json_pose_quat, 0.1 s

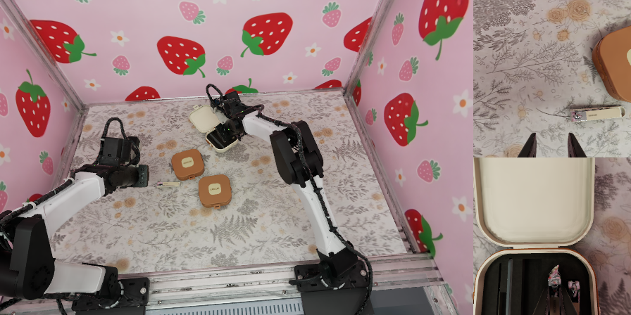R 539 -29 30, 48 34 -81, 57 -82 0, 10. L 331 244 90, 51 -6 -86, -11 -99 0, 28. Camera -136 -45 849, 56 -2 -83, -7 -100 -2
{"right": {"position": [0.539, -0.029, 0.030], "rotation": [0.093, -0.907, -0.285, -0.296], "gripper": 0.010}, "left": {"position": [0.331, 0.244, 0.090], "rotation": [0.017, 0.962, -0.054, 0.269], "gripper": 0.028}}

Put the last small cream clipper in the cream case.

{"right": {"position": [0.531, -0.036, 0.032], "rotation": [0.091, -0.910, -0.287, -0.284], "gripper": 0.005}, "left": {"rotation": [0.017, 0.961, -0.054, 0.269], "gripper": 0.029}}
